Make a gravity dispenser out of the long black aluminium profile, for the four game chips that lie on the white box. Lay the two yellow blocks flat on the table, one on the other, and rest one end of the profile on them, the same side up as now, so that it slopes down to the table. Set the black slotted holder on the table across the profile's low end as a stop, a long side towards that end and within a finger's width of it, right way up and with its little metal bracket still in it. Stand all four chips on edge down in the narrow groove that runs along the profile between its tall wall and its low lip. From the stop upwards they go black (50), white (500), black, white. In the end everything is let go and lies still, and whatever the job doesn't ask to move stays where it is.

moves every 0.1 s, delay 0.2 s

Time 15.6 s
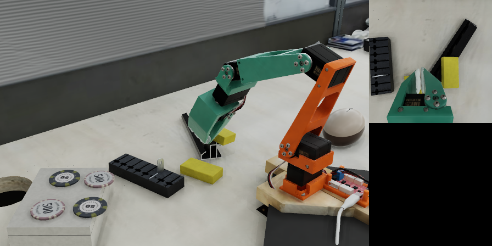C525 R507574406470586541429508430000

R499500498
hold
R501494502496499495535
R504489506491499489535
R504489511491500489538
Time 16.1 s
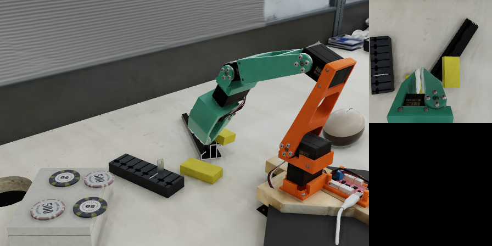C525 R507574405471587539430508429004

R506494512490501490519
R506499512490501491508
R504502511491500492500
R503502508493499494500
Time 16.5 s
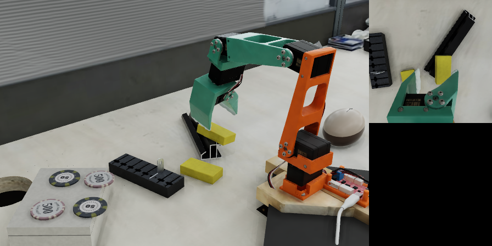C525 R509571409485596525430508429046

R502501505497499497500
R502503503497499497500
R502505503494498496500
R502506504494498496500
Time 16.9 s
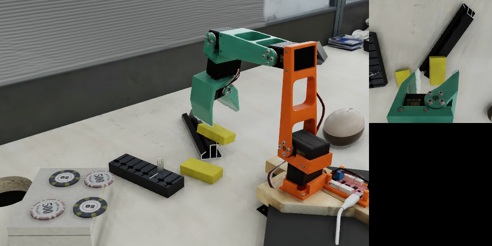C525 R510571411492598517430506429046

R502506504494498496500
R502504503496498497500
R501502502
hold
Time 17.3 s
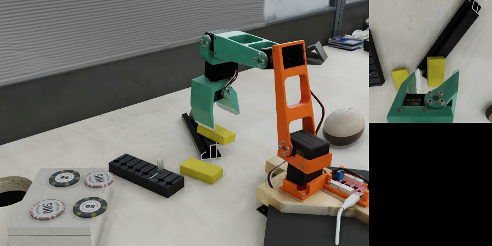C525 R510574412497600509431504428046

hold
hold
R502504502
R503508503499500499500
R502511500
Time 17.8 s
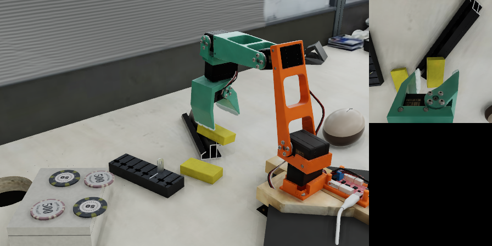C525 R510574413497600508432504427046

R499512499500498500500
R501510499499499499500
R502507501499501499500
R502505501
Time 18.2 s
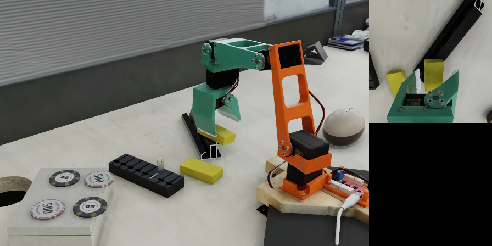C525 R511578413498600507432504427046

R502503500
R501502500500500500460
R500501500500500500460
R500501499500500500467
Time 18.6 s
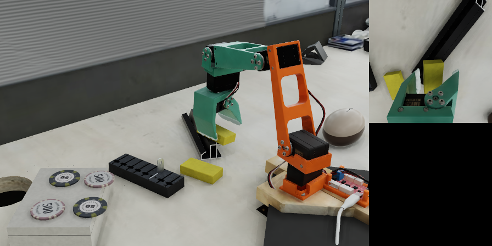C525 R511579414498600507431504428040

R500502499499499500473
R500501500500499500473
R500501500500500500473
R500493500
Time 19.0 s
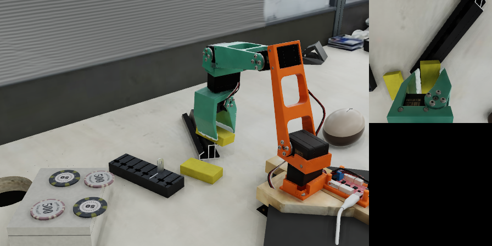C525 R512579414498600507431504428028

R499484501501500501490
R495484489499498500490
R491487476498497499490
R489494471498494499490
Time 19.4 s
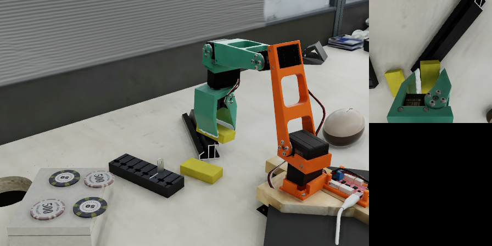C525 R512577413499600506432503427028

R491501474498493499490
R492502479499495500490
R494501485500496500490
R496503490500497500490
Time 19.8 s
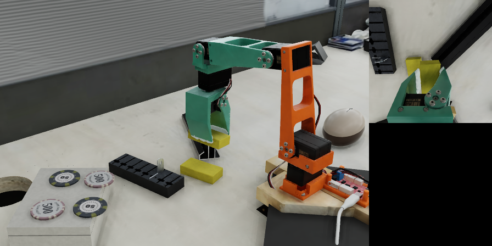C525 R508575402501600501438502421028

R497506493500498500490
R498506494
R498504494500499500490
R497503495
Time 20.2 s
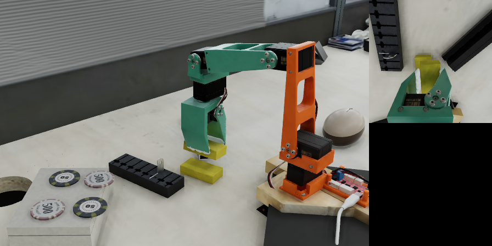C525 R507578398502600500442501418028

R497504495500499500490
R498504495
R499504496
R499501498
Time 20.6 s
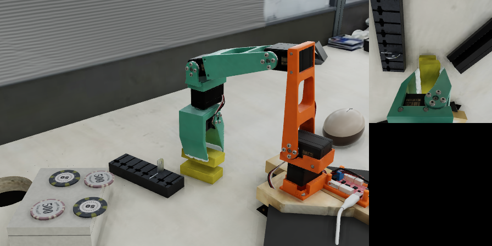C525 R506580396502600500444501417028

hold
hold
hold
hold
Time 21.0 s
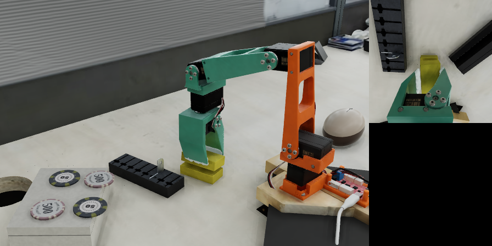C525 R506580396502600500444501417028

hold
hold
R498502499
R497505498500499500490
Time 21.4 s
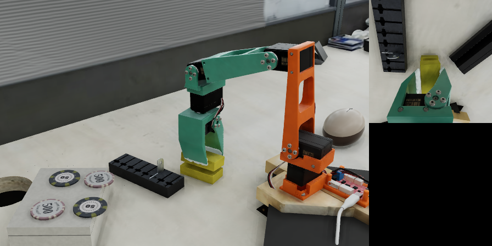C525 R506580396502600500444501417028

R498504499
R500502500
hold
hold
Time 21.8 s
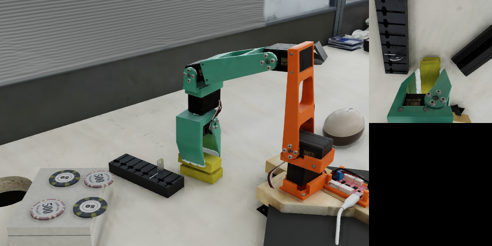C525 R505581395501600501445502417028

R500501500500500500514
R500501500500500500513
R501501500500500500510
hold
hold
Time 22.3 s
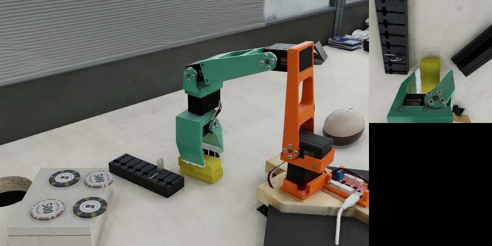C525 R505581395501600501445502417039

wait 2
R498489499
R497479498501498501500
R488478498501498502510
R480480498501500502510
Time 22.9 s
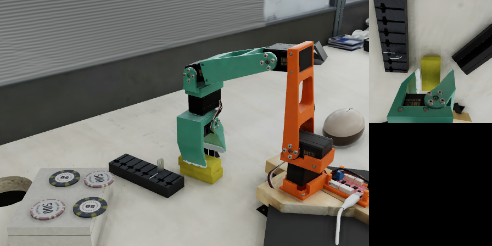C525 R505580395503600500445501417039

R472486497502501503511
R467491497503501505506
R478495497502500504500
R482504498501501503500
